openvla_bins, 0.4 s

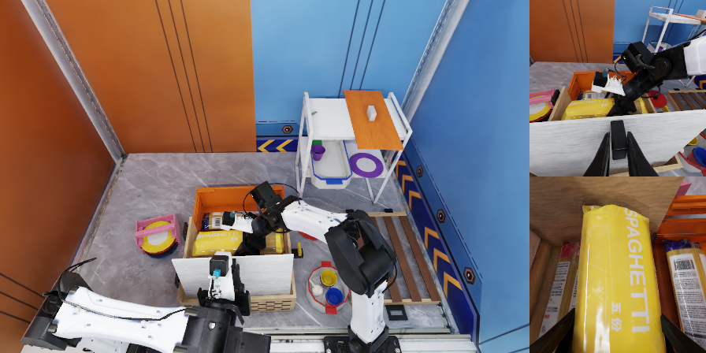R -83 202 876, -69 54 48, -6 -71 71, 77. L -72 210 642, 10 -52 85, 99 2 -11, 17. Camera 891, -1 -65 -76

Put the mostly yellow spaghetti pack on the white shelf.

129 99 95 128 124 134 95 128 128 128 128 128 128 29
